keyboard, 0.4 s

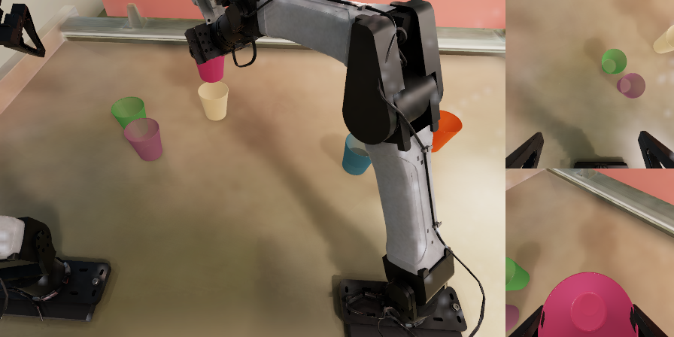R -98 355 622, -45 63 63, 81 1 58, 78. L -390 255 440, 3 90 44, 100 0 -5, 95. Camera 562, 0 79 61, 100 0 0

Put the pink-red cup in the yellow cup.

R> f46 x10
